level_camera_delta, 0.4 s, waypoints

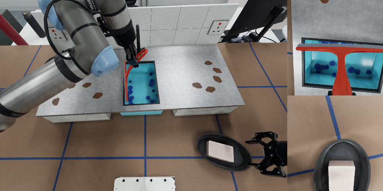R 413 578 56, -33 94 9, -26 0 -97, 80. L -37 417 395, 23 97 0, -10 2 99, 35. Camera 700, -1 87 49, 100 1 0

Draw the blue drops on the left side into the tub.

R499499500500501501501 L500487500500500500465
